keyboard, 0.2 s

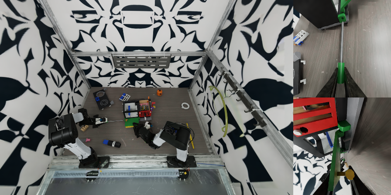R -89 818 379, -61 34 72, 2 91 -41, 30. L -345 851 425, 63 70 33, 10 36 -93, 17. Camera 891, 1 77 63, 100 -1 0

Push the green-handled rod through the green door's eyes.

R> a1 f4 w2 x30 L> x17
